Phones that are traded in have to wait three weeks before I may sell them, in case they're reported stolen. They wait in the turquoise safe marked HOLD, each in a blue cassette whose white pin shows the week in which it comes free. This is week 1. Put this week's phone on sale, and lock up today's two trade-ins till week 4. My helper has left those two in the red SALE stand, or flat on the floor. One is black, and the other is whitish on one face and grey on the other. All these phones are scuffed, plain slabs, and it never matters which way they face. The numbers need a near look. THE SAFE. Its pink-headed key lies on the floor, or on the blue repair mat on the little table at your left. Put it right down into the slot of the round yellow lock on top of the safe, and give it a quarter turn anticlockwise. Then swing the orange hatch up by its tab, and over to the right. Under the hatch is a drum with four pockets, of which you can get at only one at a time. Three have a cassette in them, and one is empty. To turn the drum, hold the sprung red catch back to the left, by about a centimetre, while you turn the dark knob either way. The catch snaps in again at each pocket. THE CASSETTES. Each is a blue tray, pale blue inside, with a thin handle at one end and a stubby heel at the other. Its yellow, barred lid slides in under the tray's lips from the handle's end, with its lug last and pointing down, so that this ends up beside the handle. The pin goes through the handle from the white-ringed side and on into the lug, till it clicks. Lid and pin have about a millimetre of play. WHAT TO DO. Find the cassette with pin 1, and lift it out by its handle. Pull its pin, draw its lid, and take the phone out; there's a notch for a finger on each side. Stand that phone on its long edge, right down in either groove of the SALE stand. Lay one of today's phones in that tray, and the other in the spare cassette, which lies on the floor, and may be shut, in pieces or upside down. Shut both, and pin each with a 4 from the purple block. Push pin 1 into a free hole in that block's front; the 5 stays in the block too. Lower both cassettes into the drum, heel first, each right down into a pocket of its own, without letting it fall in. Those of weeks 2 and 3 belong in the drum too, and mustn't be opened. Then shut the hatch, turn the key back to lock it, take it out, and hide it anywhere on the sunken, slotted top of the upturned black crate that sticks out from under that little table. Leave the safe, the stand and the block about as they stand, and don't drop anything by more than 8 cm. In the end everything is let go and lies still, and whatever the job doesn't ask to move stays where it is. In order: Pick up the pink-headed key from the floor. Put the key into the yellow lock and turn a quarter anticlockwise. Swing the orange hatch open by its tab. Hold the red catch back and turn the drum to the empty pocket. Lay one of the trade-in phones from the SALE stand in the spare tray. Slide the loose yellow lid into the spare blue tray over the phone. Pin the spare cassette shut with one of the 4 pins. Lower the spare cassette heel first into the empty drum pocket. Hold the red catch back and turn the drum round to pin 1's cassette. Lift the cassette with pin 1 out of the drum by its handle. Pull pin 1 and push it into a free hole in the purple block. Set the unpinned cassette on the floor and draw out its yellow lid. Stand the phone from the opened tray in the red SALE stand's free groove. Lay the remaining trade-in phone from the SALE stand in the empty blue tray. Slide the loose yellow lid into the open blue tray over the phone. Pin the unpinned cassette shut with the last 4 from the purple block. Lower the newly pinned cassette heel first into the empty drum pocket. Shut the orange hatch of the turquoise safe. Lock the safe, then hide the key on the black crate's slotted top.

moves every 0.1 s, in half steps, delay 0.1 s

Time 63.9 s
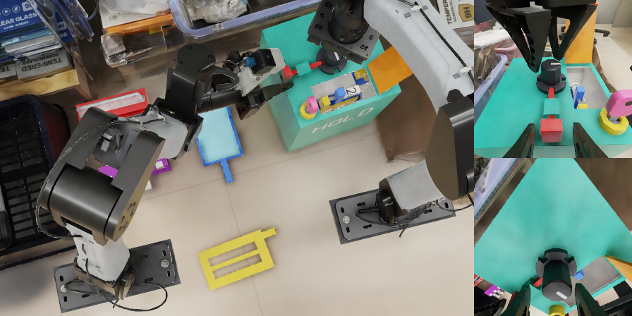C580 R542719334499600503590502456046 L524724325591528530532500405040

R501524487494498498500 L503504508
R501528487494498498500 L500504506
R501528487493498497500 L498504506
R502522486493498497500 L498504504
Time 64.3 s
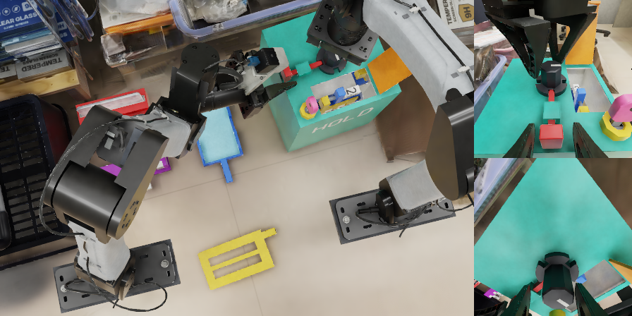C580 R542721335499600503590503456046 L525724326591528531532500405040

R501518487493498497500 L498504504
R501516487493498497500 L498504504
R501516487494498498500
R501514487494498498500
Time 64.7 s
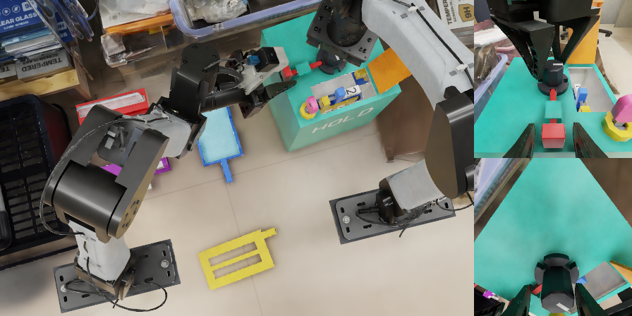C580 R542722334499600502590502456046 L524724326591528532533500406040

R500512489494498498500
R500506494
R500504496
R500502496
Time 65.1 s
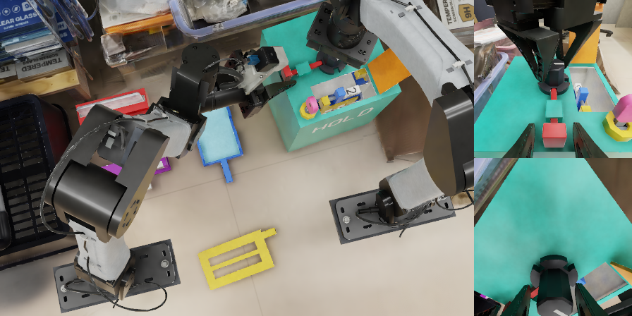C580 R542723334500600501590500456046 L524724326590528532534499406040

R502502496
hold
hold
R499500497500500500460 L500500500501502498460
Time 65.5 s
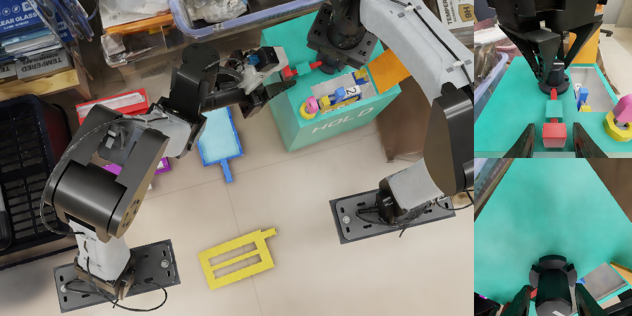C580 R543724333500600500590500456046 L524724326590528532534499406040

R499500497500500500460 L500500500501502498460
R501498498500500500472 L499500497500502500482
R501498498500498500471 L499500497500502500482
R500498500500498500471 L501500498500502500482
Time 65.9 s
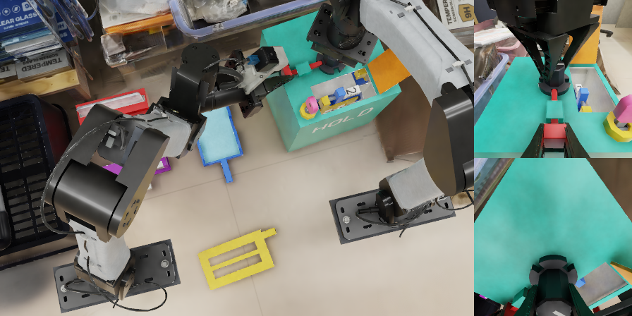C580 R542724333500600500590500456030 L524724326590528532534500406020

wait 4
L493500497
L487500495
L487500495
L484500491
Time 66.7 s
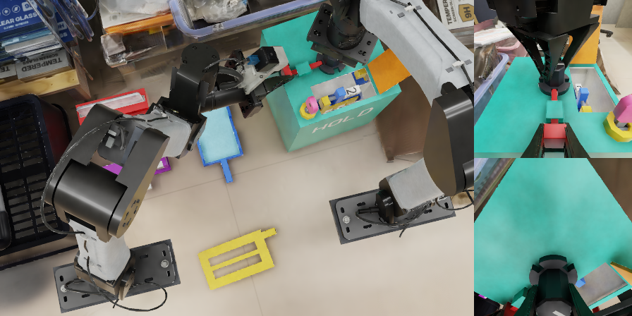C580 R542724333500600500590500457030 L524724326590528532534500406020

L479500489
L479500489
L473500487
L467500486
L467500486
L471500486
L473500487
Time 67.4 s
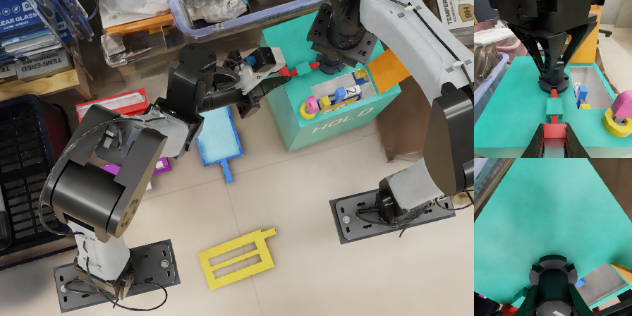C580 R542724333500600500590500457030 L523724326591528532533500406020

L475500487
L475500487
L477500488
L477500488
L477500488
L477500488
L482500490
L484500491
